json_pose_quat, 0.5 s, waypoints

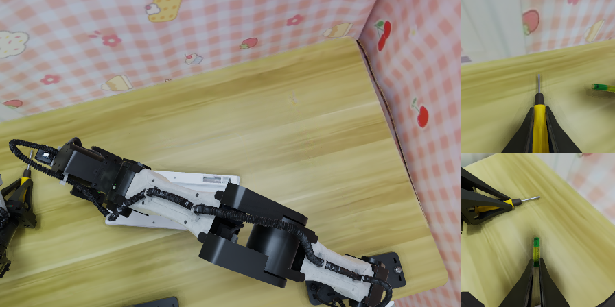R 323 288 31, 33 60 -73, 86 -51 -2, 9. L 324 426 13, 86 -23 -46, -24 -97 3, 17. Camera 141 0 758, 22 -4 -98, -19 -98 0
{"right": {"position": [0.323, 0.288, 0.031], "rotation": [0.193, -0.809, -0.458, -0.314], "gripper": 0.009}, "left": {"position": [0.324, 0.426, 0.013], "rotation": [0.078, 0.848, -0.096, 0.516], "gripper": 0.017}}

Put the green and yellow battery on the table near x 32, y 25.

{"right": {"position": [0.333, 0.300, 0.024], "rotation": [0.190, -0.804, -0.449, -0.340], "gripper": 0.004}, "left": {"position": [0.322, 0.424, 0.012], "rotation": [0.078, 0.840, -0.105, 0.526], "gripper": 0.000}}
